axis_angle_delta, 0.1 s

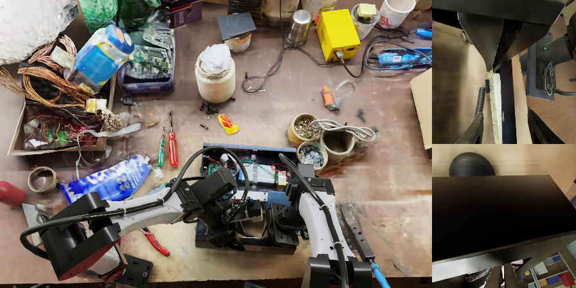R 171 -134 58, -35 32 -88, -92 -29 26, 2. L 146 -69 67, -26 -72 -64, -85 -15 51, 47. Camera 19 -42 1019, 35 10 -93, 27 -96 0

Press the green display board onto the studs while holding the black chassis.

right position: -0.1 0.0 0.0; rotation: -0.13 0.72 -0.68 0.7; gripper: 0.0
left position: -0.7 0.4 -0.8; rotation: 0.89 0.46 -0.02 2.1; gripper: 4.7
